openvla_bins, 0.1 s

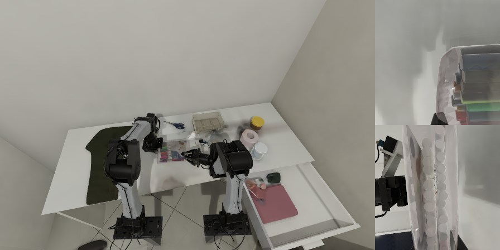R -19 167 902, -96 -13 25, 11 65 75, 26. L -172 151 918, 10 65 75, 99 -8 -6, 2. Camera 883, 2 -64 -77

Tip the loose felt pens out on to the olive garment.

128 128 128 128 127 128 0 128 128 128 128 128 128 0
